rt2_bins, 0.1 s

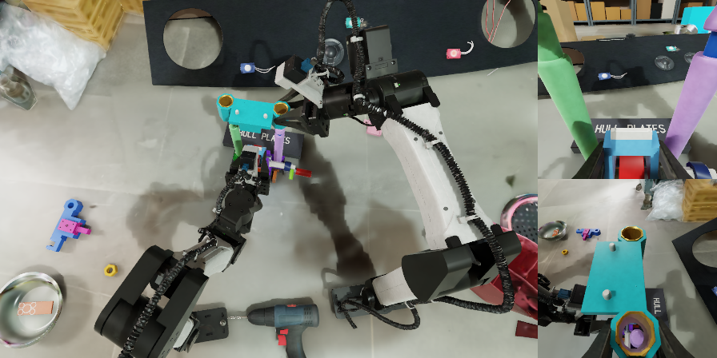R 383 -53 311, 23 84 -49, 95 -29 -5, 35. L 374 8 142, 93 -32 -16, -33 -94 -1, 43. Camera 87 17 829, 30 -5 -95, -15 -99 0

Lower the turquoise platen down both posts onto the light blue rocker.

0 128 128 128 128 128 128 255 128 128 128 128 128 128 255
